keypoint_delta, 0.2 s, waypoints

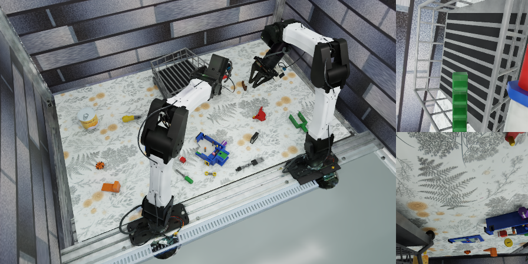R 220 808 833, -50 83 -26, 39 -5 -92, 28. L -5 764 812, -29 55 79, 41 81 -41, 8. Camera 955, 0 81 59, 100 0 0

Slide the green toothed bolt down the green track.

R500500500501500495498501504 L536492483503456530516458521
